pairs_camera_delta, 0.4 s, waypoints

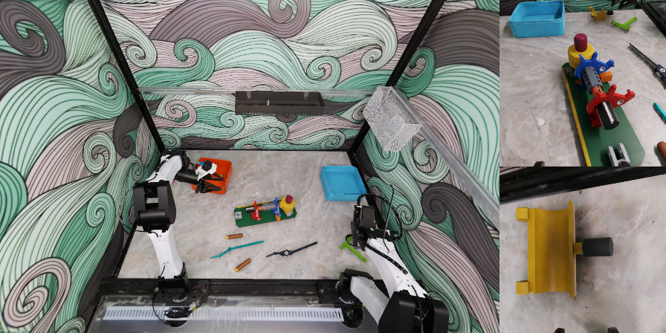R 463 281 838, 48 27 83, -1 95 -31, 27. L -124 72 845, 93 27 25, -6 78 -63, 46. Camera 887, 1 -65 -76

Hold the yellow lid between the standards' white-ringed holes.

R: position x=+3 y=-2 z=+0 rotation rx=+0.5 ry=+0.9 rz=-0.2 grip=-1 | L: rotation rx=-0.1 ry=+0.0 rz=+0.0 grip=-1
